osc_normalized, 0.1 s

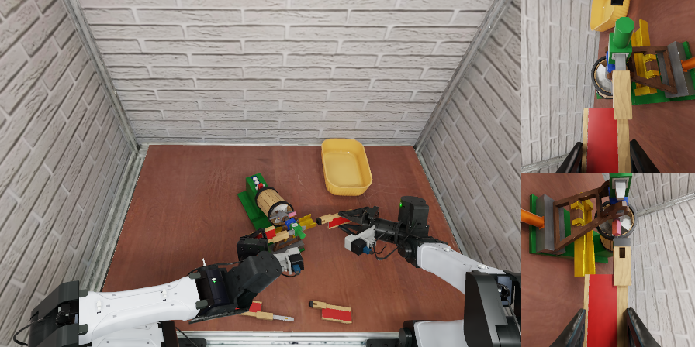R 311 -168 153, 45 83 -32, 46 9 89, 39. L 224 65 204, 88 -24 -41, -45 -11 -89, 40. Camera -131 70 901, 63 0 -77, 0 -100 0

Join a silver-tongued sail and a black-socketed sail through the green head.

[0.000, 0.000, 0.000, 0.000, 0.000, 0.000, 0.27, 0.006, -0.009, -0.002, 0.005, 0.000, 0.001, 0.27]
